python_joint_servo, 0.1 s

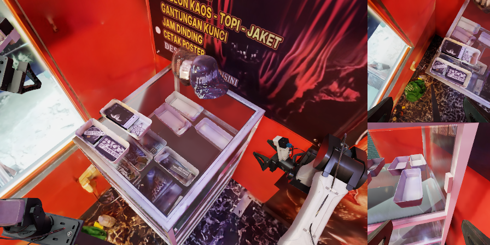R joints -25 161 71 48 -70 -38, 452 -347 108, 62 75 -22, 76 -65 -4, 91. L joints 13 76 99 -85 7 12, 270 352 546, 48 -1 -88, -2 -100 1, 92. Camera -22 -103 928, 55 10 -83, 19 -98 0
right.servo_j([-0.439, 2.803, 1.232, 0.829, -1.230, -0.666])
right.gripper.move(0.091)
left.servo_j([0.231, 1.328, 1.722, -1.476, 0.122, 0.214])
left.gripper.move(0.092)

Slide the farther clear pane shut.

right.servo_j([-0.447, 2.750, 1.199, 0.815, -1.253, -0.696])
right.gripper.move(0.092)
